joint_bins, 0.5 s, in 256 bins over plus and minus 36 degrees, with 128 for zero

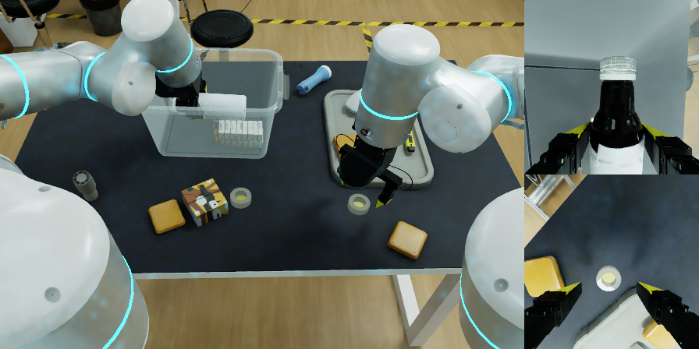R joints -108 66 -23 115 -87 33 0, 631 -195 51, 0 0 -100, 71 70 0, 81. L joints 89 49 27 80 90 51 153, 917 168 56, 39 -12 -91, 92 -5 40, 66. Camera 53 44 795, 65 -2 -76, -2 -100 1

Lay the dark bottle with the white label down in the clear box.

128 128 128 128 128 128 128 255 124 126 132 125 128 129 129 243
